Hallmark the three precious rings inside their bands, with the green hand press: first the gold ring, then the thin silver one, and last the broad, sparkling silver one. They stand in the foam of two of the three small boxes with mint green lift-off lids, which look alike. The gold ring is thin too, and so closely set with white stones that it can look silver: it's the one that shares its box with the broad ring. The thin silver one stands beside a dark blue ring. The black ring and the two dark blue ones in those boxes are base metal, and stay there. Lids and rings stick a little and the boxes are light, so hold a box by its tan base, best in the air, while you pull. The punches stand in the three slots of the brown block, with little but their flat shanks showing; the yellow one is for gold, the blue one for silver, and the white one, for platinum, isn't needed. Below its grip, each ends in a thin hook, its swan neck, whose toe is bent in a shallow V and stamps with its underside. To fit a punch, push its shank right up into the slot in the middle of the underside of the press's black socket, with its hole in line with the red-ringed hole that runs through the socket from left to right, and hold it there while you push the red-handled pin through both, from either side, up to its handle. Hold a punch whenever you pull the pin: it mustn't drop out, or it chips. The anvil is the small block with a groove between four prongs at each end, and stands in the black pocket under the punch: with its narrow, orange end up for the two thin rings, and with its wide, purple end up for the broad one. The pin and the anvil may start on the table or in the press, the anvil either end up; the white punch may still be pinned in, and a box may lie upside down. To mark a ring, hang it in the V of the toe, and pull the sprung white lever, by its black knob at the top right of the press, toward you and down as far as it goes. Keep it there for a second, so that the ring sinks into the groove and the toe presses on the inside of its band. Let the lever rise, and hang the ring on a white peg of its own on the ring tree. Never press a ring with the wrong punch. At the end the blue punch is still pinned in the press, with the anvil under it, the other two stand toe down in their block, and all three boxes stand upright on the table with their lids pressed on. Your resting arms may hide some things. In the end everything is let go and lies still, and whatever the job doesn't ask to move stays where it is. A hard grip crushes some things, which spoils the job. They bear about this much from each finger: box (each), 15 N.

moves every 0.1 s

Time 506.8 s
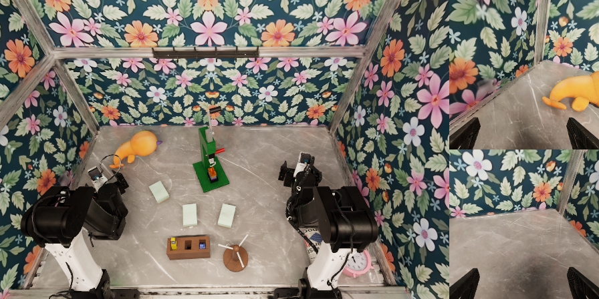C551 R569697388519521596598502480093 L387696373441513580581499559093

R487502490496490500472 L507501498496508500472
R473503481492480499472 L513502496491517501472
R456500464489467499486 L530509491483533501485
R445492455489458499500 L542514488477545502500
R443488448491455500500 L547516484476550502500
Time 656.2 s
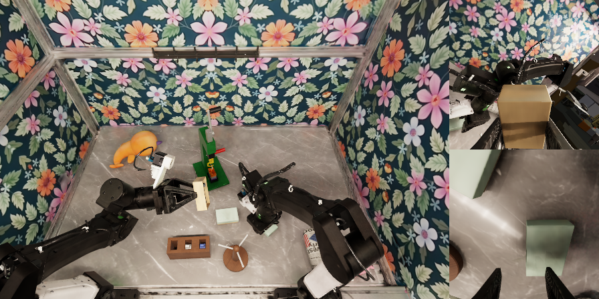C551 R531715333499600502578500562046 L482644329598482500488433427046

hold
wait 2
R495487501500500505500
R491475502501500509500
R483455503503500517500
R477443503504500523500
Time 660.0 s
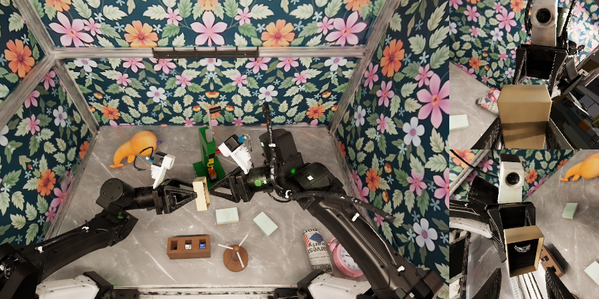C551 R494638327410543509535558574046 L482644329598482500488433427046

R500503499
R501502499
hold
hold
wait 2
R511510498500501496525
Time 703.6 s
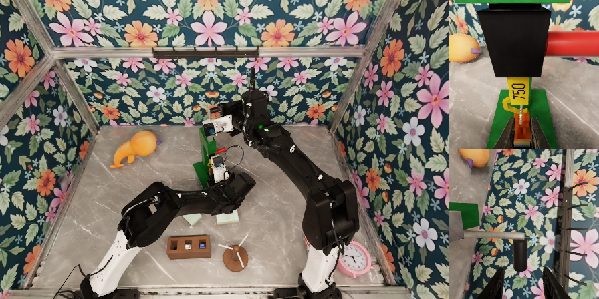C551 R497645404442533574488406532040 L490701386467525591594498535017

R500502501 L500500500500501500491
L499501499500500500493
L498501499500500500494
L498501499500500500495
hold
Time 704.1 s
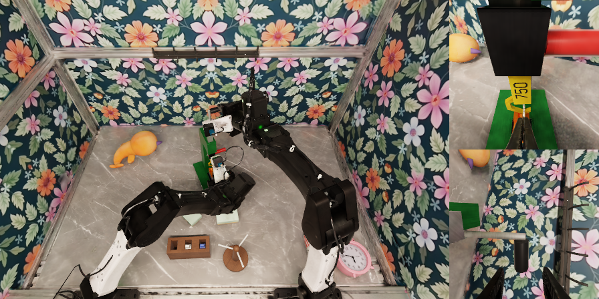C551 R497646404442533574488406533040 L490701386467525591594497534001

hold
hold
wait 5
L500496499
L500492500
L500492500
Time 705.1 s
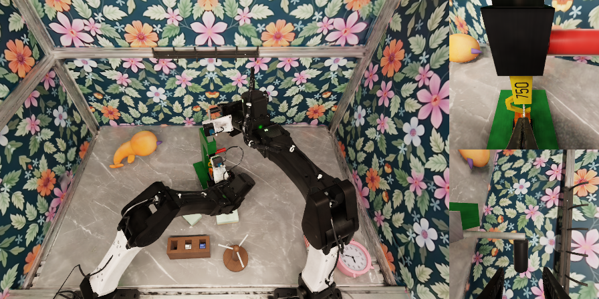C551 R497646404442533574488406532040 L490701386467524591594498535001

L500492500
L501492500
L501492500
L502492501
L502492501
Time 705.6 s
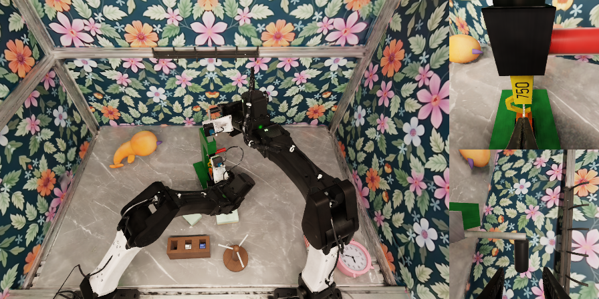C551 R497646404442533574488406533040 L490701386467525591594499535001

L502492501
L502492501
L502493501
L502493501
L501493501
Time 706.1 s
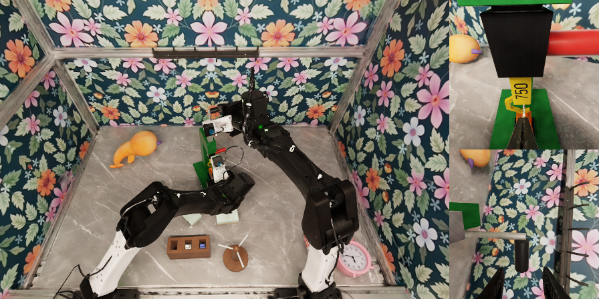C551 R497646404442533574488406533040 L490701385467526591594499534001

L501494501
L501495501
L501496501
L501497501
L501497501
L501497501
L501498501
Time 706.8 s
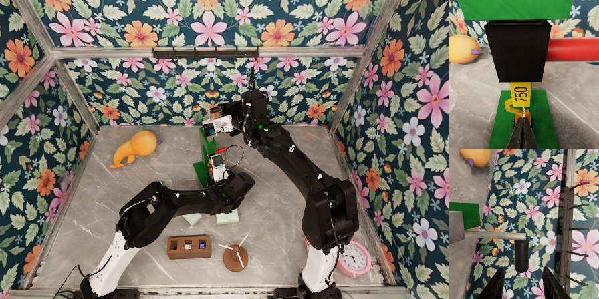C551 R497646404442533574488406533040 L490700386468525591594498534001

L501498501
hold
hold
hold
hold
hold
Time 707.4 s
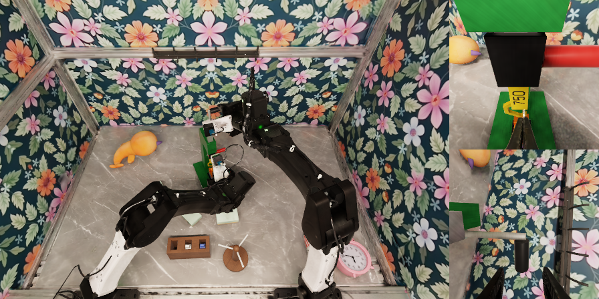C551 R497646404442533574488406533040 L490699386468525591594497534001

hold
L499502499
hold
L499502500499500501518
L500502500499500501518
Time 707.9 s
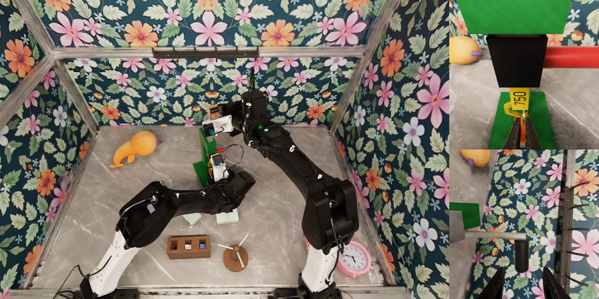C551 R497646404442533574488406533040 L490699386467525591594497534012

L500502499499500501513
hold
L499502499
L499502499
hold
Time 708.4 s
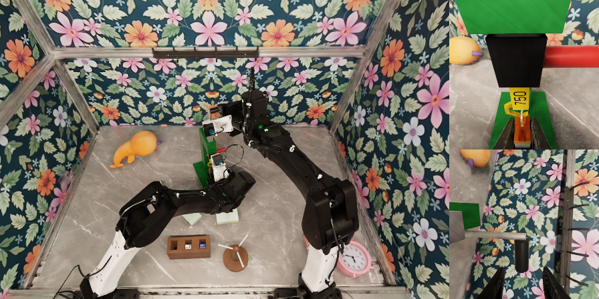C551 R497646404442533574488406533040 L490699386467525591594498534018

hold
L502503495
L505504489
L506505484
L507506482
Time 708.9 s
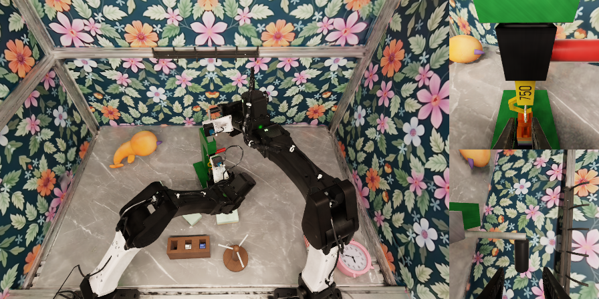C551 R497646404442533574488406533040 L490700384466525591593498536018

L509505480
L509505481
L506504487
L503503492
L501503496
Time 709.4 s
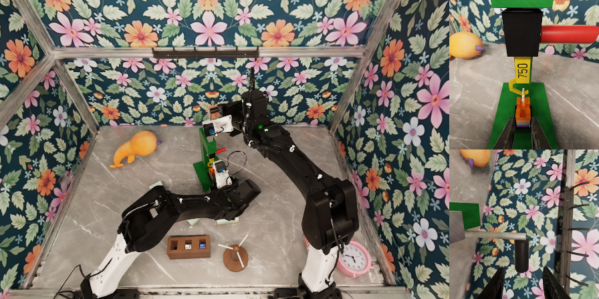C551 R497646404442533574488406533040 L492700379467525591594497535018

L500504497
L501504497
L501504497
L501504498
L502504498
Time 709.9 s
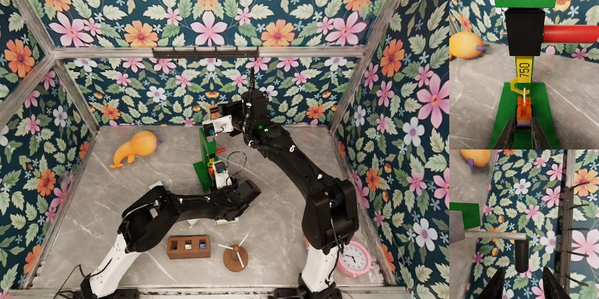C551 R497646404442533574488406533040 L492700379466525591593497535018

L501504498
L501504499
L500504500
L499504500
L499504500
L499503500
L500503500
